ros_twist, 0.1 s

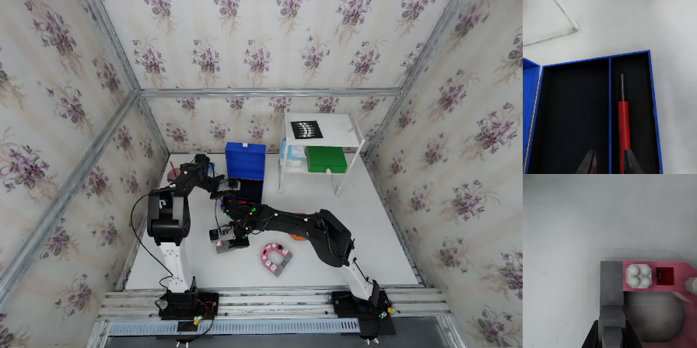R 202 175 46, -14 50 -86, 97 24 -2, 16. L 413 174 98, 11 -70 -71, -96 11 -26, 21. Camera -119 65 882, 63 -2 -77, -1 -100 1

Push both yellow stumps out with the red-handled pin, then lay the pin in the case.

right_twist: {linear: {x: -0.002, y: -0.003, z: -0.007}, angular: {x: -0.03, y: -0.01, z: 0.00}}
right_gripper: {position: 0.042}
left_twist: {linear: {x: 0.000, y: 0.000, z: 0.000}, angular: {x: 0.00, y: 0.00, z: 0.00}}
left_gripper: {position: 0.021}
